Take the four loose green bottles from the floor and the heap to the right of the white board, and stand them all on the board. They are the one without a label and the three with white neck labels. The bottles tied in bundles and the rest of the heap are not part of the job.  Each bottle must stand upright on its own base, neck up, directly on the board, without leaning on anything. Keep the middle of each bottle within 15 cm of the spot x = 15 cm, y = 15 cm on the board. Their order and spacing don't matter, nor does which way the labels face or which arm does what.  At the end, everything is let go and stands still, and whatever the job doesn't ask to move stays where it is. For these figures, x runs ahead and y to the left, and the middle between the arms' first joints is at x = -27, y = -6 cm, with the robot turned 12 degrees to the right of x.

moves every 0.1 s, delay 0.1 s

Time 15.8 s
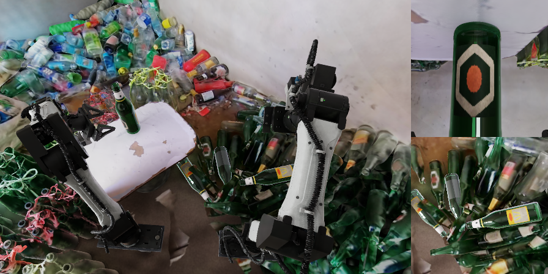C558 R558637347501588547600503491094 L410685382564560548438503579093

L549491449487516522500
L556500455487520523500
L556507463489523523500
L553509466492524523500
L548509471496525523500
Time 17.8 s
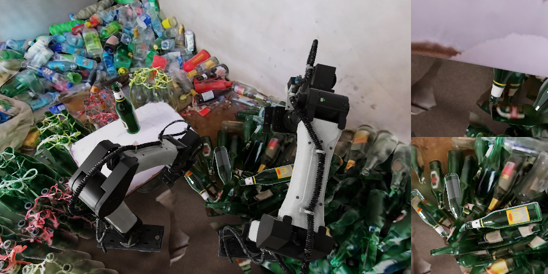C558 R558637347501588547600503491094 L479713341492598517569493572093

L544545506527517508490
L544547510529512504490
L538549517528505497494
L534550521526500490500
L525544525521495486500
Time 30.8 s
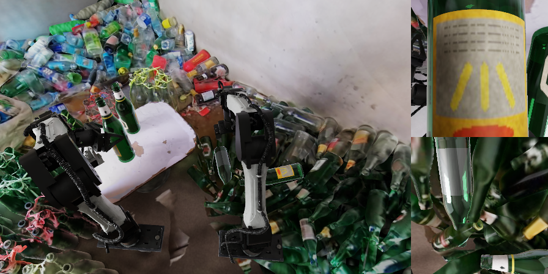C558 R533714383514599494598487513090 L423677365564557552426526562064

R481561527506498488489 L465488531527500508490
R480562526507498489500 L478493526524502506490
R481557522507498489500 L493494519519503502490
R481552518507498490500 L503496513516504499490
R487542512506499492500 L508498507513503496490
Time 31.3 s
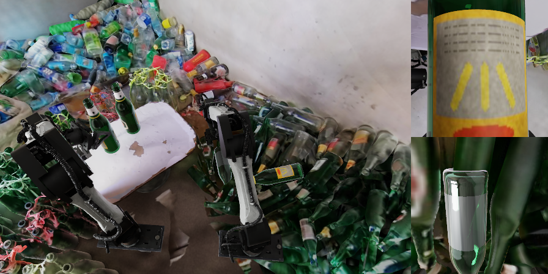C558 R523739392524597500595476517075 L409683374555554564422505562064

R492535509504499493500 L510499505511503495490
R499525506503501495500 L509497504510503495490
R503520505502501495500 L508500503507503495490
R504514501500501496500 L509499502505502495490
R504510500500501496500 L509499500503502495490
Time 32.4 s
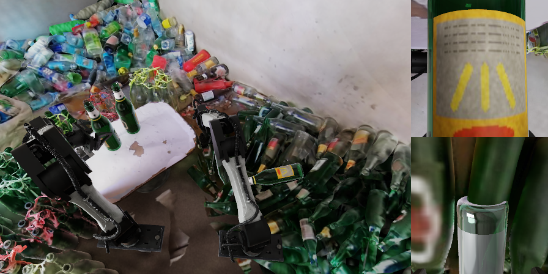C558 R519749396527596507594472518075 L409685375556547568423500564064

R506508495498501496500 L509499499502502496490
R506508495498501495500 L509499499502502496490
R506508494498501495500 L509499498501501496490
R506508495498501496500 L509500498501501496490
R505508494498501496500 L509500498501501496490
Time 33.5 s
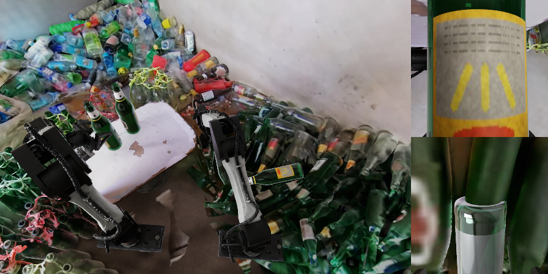C558 R520749396528596507594471517075 L410685376557546569423499564064

R502502497 L508500498499501497490
R500499498 L507500499500501497490
R500498498 L507500498500501497490
R500498498 L507500498500501497490
R500499498 L507500498500501497490
R500498498 L507500498500501497490
R502507498 L505500499500501497507
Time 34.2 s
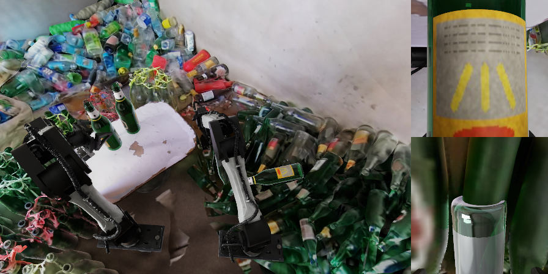C558 R520751395530595506594469516075 L410685376557545569423499564064

R505517498 L502500499499501497500
R508529498 L502500499499501497531
R510538499499501499500 L502500500500501497531
R511537501 L499497496499501498518
R513533503 L497492493
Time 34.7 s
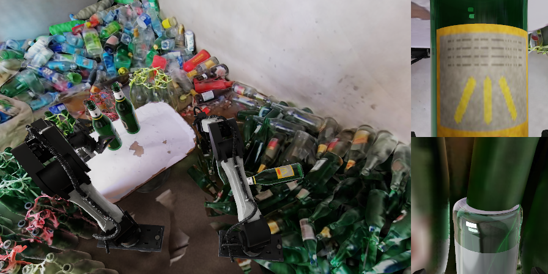C558 R521761393531595503594469517075 L410687376558545568424500565093

R514525505 L492488487
R513522507 L488485483
R510523503 L483481476501500498500
R508523500 L482478471500499497500
R505517499499498502500 L482475464500496496500
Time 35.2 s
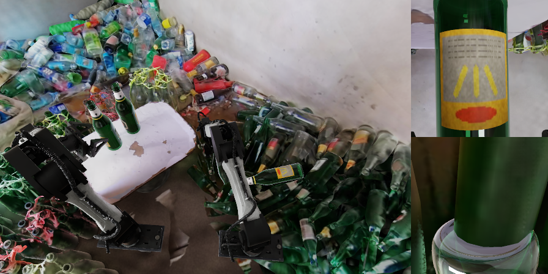C558 R526770394533594505593467514075 L403684370556546569423498563093

R503514498498497502500 L484472460500494496500
R502513495497498502500 L491471460500494496500
R502513494497498502500 L496467464500494497500
R502512493496498502500 L503467474501496498500
R502511492496498502500 L506467482
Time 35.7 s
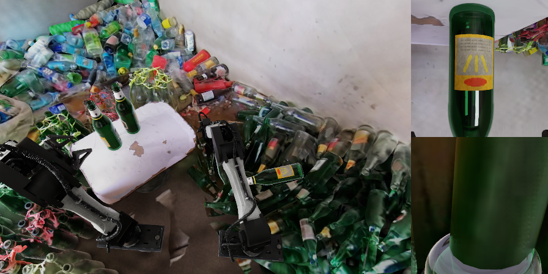C558 R527772395533594507593467514074 L394681357550545574417502555093

R502511492496498502500 L508473490
R502511491496498501500 L508478494
R502510491496498501500 L507480497
R502510491496498501500 L506480498
R502511491496498501500 L505481498
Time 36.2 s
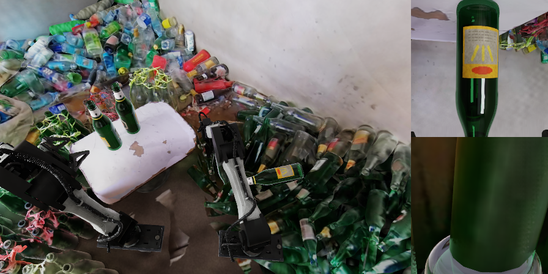C558 R527772396532594507593467514074 L394678353549544575416502554093

R502510491496498501500 L504481498
R502510491496498501500 L504481498
R502510491496498501500 L505481498
R502510491496498501500 L504481498
R502510491496498501500 L504481498
R502510491496499501500 L504481498
R502509490496499501500 L504481498
R502509490496500501500 L504481498
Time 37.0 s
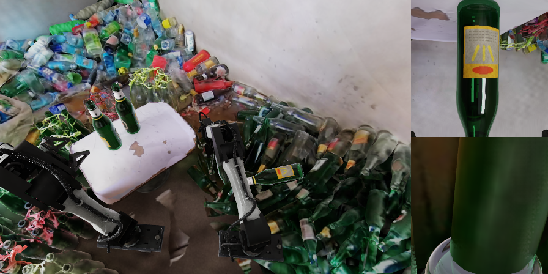C558 R527772396532594508593467515074 L394677353550544575416502554093

R502509490496500501500 L504483498
R502508490496500501500 L504488499
R502508490496500501500 L503494499
R502508490496500501500 L502499500
R502508489496501501500
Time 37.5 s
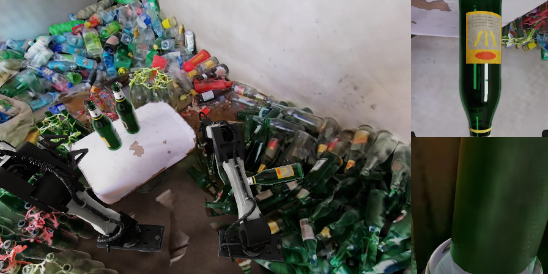C558 R527772396532595508593468516074 L395673352549544575416501554093

R502508489496501501500
R502508489496501501500
R502508490496501501500
R502509489496501501500
R502509490496501500489
R503509490496501500489
R502508490496501500485
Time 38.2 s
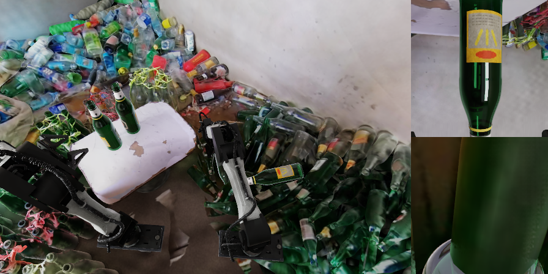C558 R527773396531595508593468516070 L395673352549544575416501554093

R503507490497501500487
R503507490497501500460
R503507490497501500460
R503507490497501500460
R503507490497501500490
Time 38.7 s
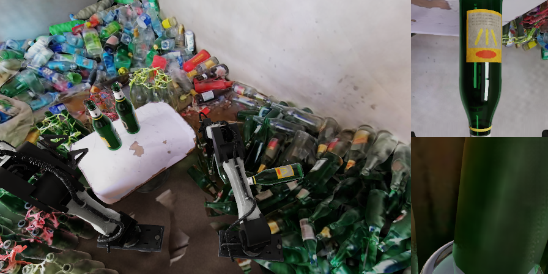C558 R526773396531595507593468516068 L395673352549544575416501554093

R503507490497501500490
R502502492497502500490
R501497494497502500490
R499490496498503500490
R497483497498503501490
R495475497499503503490
R493468496500502504490
R492463497502501506490
R491457497502499506460
R489456503504498507460
R487454511506497508460
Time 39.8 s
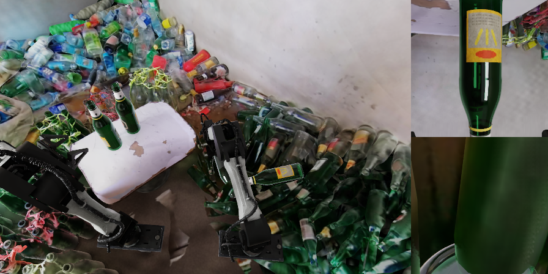C558 R526772393527596508594472517064 L395673352549544575416501554093

R485454520508496509490
R484454525509495509490
R482454533511495510490
R480453539513495511490
R476452549515494513490
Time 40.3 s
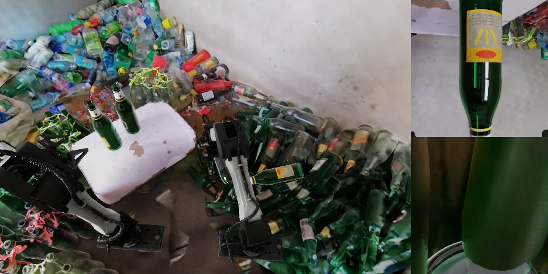C558 R526771391520597509595478521064 L395673352549544575416501554093

R473451556517494514490
R470448566519495516490
R466444575521495517490
R466440579521497517490
R468440576519499516490
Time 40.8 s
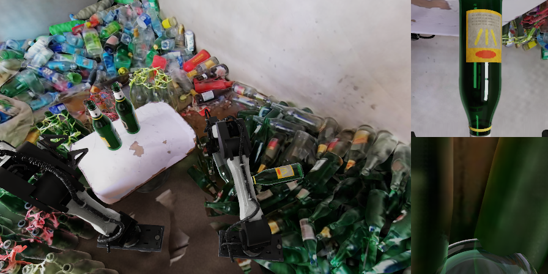C558 R523769396510599511597488523064 L395673352549544575416501554093

R467431582521501517490
R466421588523503519490
R468408588525505519490
R469394589527507518490
R473375585527507517490
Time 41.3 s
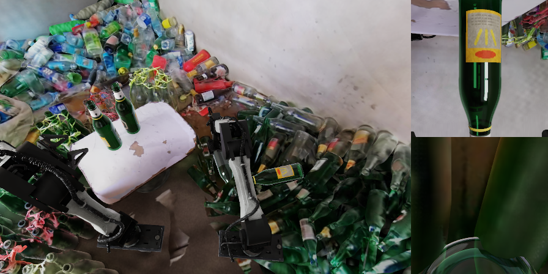C558 R523768396503600499597497522063 L395673353549544575416501554093

R477359578524507516490
R483350548515507513490
R493352517505507509490
R499363492499509507490
R501374478495510505490
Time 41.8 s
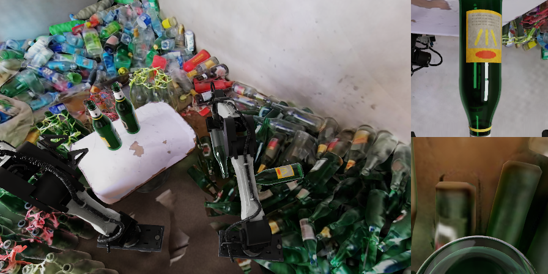C558 R519739412491599514599506516063 L395673352549544575416501554093

R496379470495513505490
R491379466495516506490
R480381467498522508490
R473384467499527509490
R462398471501530510490
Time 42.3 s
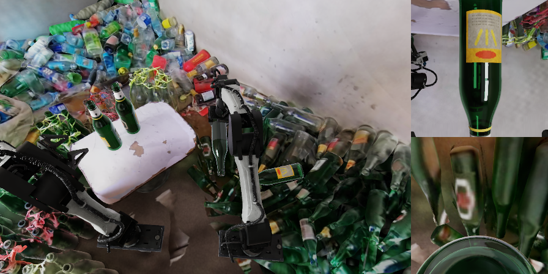C558 R520716403490599503600510500062 L395673352549544575416501554093

R456412472500532511490
R455428476500534512490
R457438479500536512490
R459446482501537512490
R459450485502537513490
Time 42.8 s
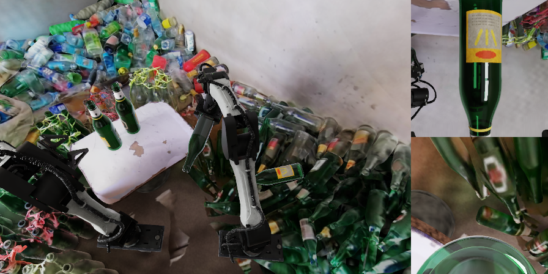C558 R504701395486599503591514461062 L395673352549544575416501554093

R462462492504532513490
R465470500507527513490
R474475505509519512490
R481475509511512511490
R484469513513507511490
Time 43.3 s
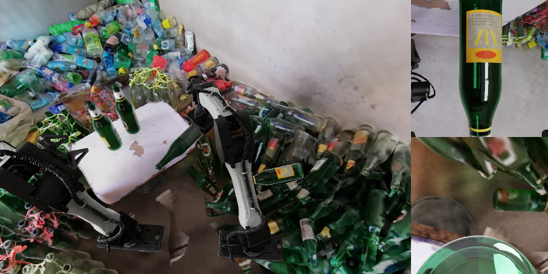C558 R496709389485599500574511434062 L395673352549544575416501554093

R486470514513504509490
R486475513511502509490
R488479513510502507490
R489482512510502506490
R490485510509502505490
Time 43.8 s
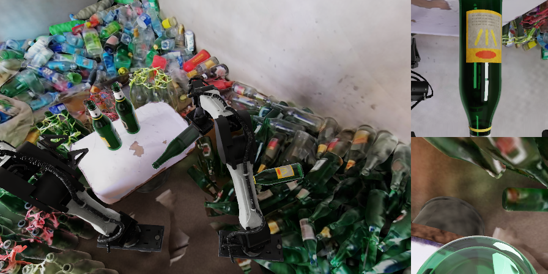C558 R494710390480598504571517432062 L395673352549544575416501554093

R492485509508502504490
R492485509507501504490
R493485508507501503490
R493485508507501503490
R493485508507501503490
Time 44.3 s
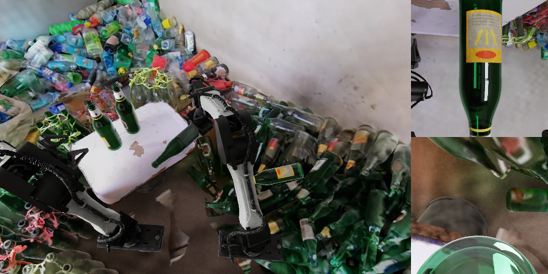C558 R494710390479598506571519432062 L395673352549544575416501554093

R493485508507501503490
R493485508506501503490
R494485508506501503490
R494485507506501503507
R493485507506501503500
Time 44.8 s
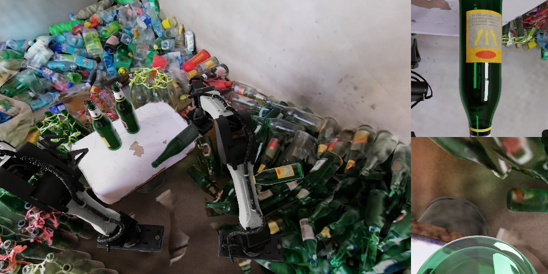C558 R493710390479598506571520432062 L395673352549544575416501554093

R493485507506501503500
R494485507506501503500
R494485507506501503500
R494485507506501503516
R494485507506501503516
R494484507506501503510
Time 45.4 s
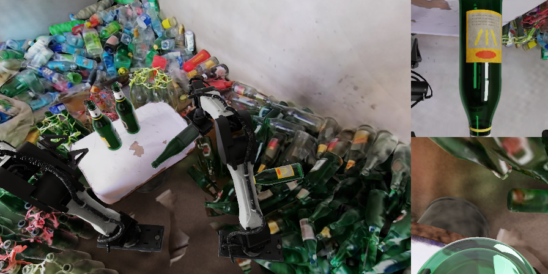C558 R493710390479597506571520432073 L395673352549544575416501554093

R494482507506501502500
R495481505505501502500
R495482504504500502500
R496482503504500502500
R496481502504500501500
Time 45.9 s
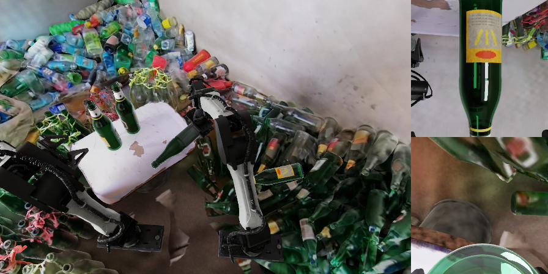C558 R493711391478597508570522432078 L395673352549544575416501554093

R496482502504500501500
R496481502504500501500
R496481502504500501500
R496481502504500501500
R496481502504500502500
R496481502504500502500
R496481503504499501500
R496480504504500501500
R496480504504499502500
R497480504504500502500
R497480504504500502500
R497480504504500501500
R497480504504500501500
R497480504504500502500
R497480504504500502500
R497480504504500502500
R497480504504499501500
R497480504504500501500
R497480504504500502500
R497480504504500502500
R497480504504500502500
R497480504504499501500
R497480504504499501500
R497481504504500501500
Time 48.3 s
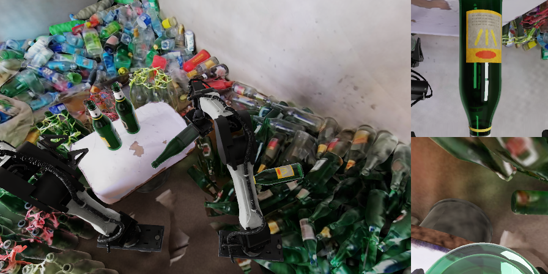C558 R493711391478597509569522431078 L395673352549544575416501554093

R497483504504500501500
R497483504503499501500
R498484503503499501500
R498484503503499501500
R498484504503500501500
R495480499505500498500
R492475495507501496500
R486474486510502491500
R484476482513503486500
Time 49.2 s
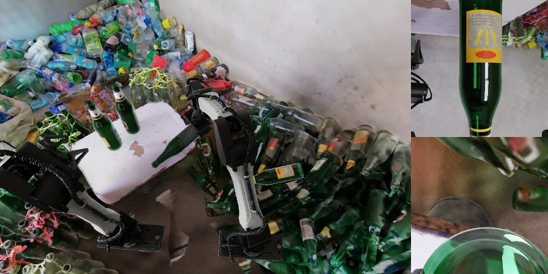C558 R491708389479597510570522432078 L395673352549544575416501554093

R484484480515504482500
R486491481517506480500
R490497484517507480500
R493498488518508481500
R497496495517508484500
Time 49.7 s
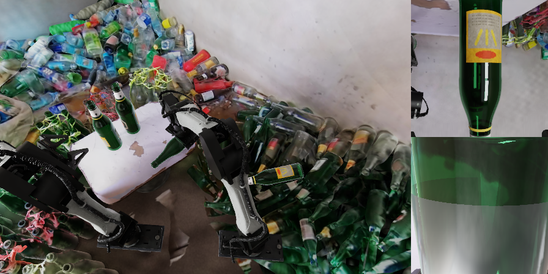C558 R480708377500598521575514435078 L395673352549544575416501554093

R501495498516508487500
R504493503513507490500
R506494504511506491500
R506493506508505494500
R506494506506503495500
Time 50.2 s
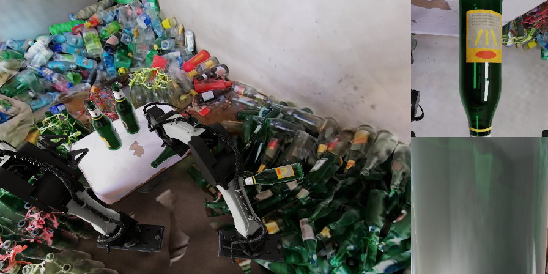C558 R478709373513594531573512433078 L395673352549544575416501554093

R506495505505502496500
R506495505504502496500
R505495504504501496500
R505496504504501496500
R505496504504501496500
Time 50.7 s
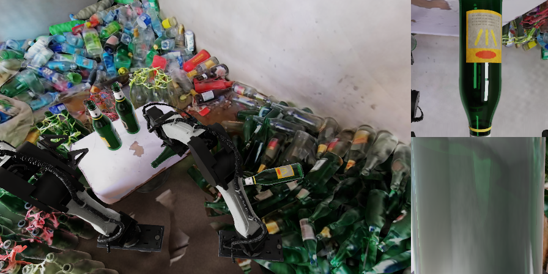C558 R478709374515593533572513432078 L395673352549544575416501554093

R505496504503501497500
R505496503503501497500
R505496503503501497500
R505496503503501497500
R505496503503501497500
R505496503503501497500
R504497503503500497500
R503497502502500498500
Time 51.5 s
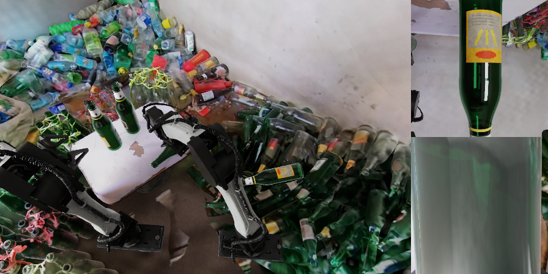C558 R479708374516592534572513432078 L395673352549544575416501554093

R502497501
R501497501
R500497501
R500497501
R500497501
R500497501
R500497501
R500497501
R500497500
R500497500
R500498500500500500493
R500498500500500500493
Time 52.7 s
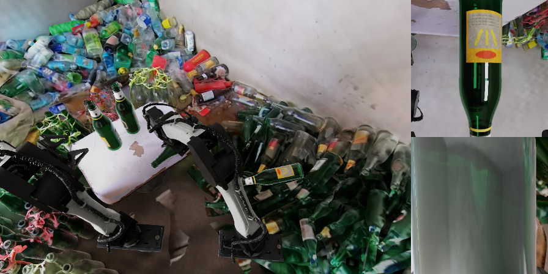C558 R479708374518592535572513431076 L395673352549544575416501554093

R499498500500500500488
R499498501501500500492
R499498501501500500488
R500499501500500500491
R500499501500500500460
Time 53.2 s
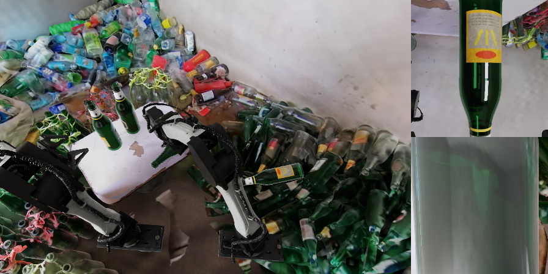C558 R479708375518592536572513431064 L395673352549544575416501554093

R500499501500500500460
R500498501500500500460
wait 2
R500492501
R500486501
R499473501
R498460500500500501490
R488443497497500509490
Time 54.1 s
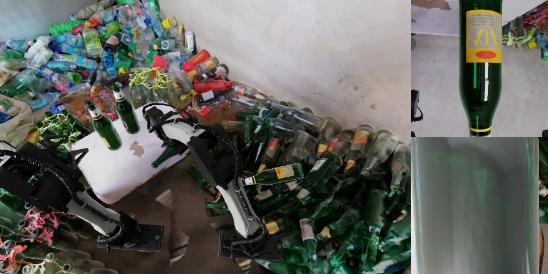C558 R480708374519592534572511431063 L395673352549544575416501554093

R478429495494501517490
R469427489490501525490
R466431484486502530490
R464444477482502531490
R465454474478502531490
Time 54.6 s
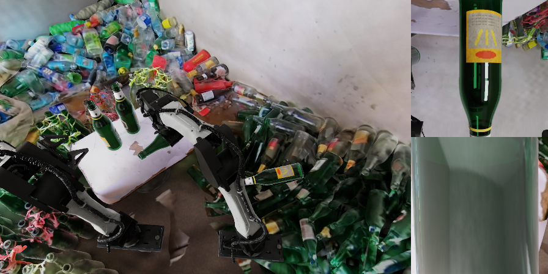C558 R470690372499597525569519430063 L395673352549544575416501554093

R464460474476502531490
R461462474475501532490
R458466474473500532490
R457472474471499532490
R456478473469499531490
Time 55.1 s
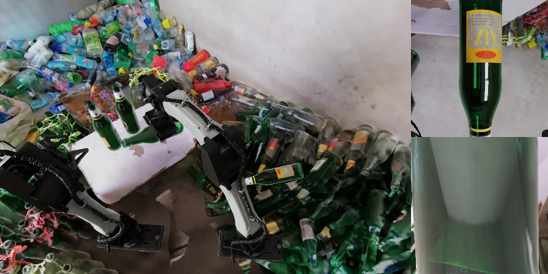C558 R458678365467594503560524423063 L395673352549544575416501554093

R456481473467498530490
R456480472466497530490
R455475473465496531490
R457474473465496531490
R458473473464495531490
